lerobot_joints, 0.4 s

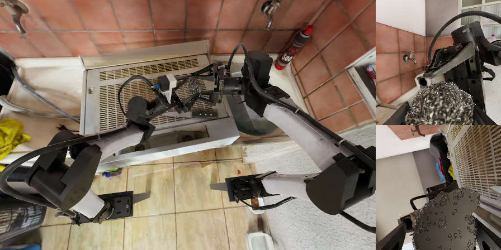R joints 14 86 64 -2 -61 81, 347 -74 301, 22 96 -19, -24 -13 -96, 82. L joints -37 109 56 73 31 -11, 351 -67 297, 33 -90 29, -94 -34 1, 70. Camera 47 9 722, 36 -9 -93, -12 -99 5
{"right_j1.pos": 13.7, "right_j2.pos": 85.9, "right_j3.pos": 63.9, "right_j4.pos": -1.8, "right_j5.pos": -60.9, "right_j6.pos": 80.9, "right_grip.pos": 89, "left_j1.pos": -37.1, "left_j2.pos": 109.2, "left_j3.pos": 55.8, "left_j4.pos": 72.5, "left_j5.pos": 31.4, "left_j6.pos": -11.3, "left_grip.pos": 77}

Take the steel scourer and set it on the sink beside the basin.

{"right_j1.pos": 13.8, "right_j2.pos": 86.0, "right_j3.pos": 64.0, "right_j4.pos": -2.2, "right_j5.pos": -59.2, "right_j6.pos": 81.2, "right_grip.pos": 74, "left_j1.pos": -37.1, "left_j2.pos": 109.1, "left_j3.pos": 55.8, "left_j4.pos": 72.4, "left_j5.pos": 31.1, "left_j6.pos": -11.2, "left_grip.pos": 73}
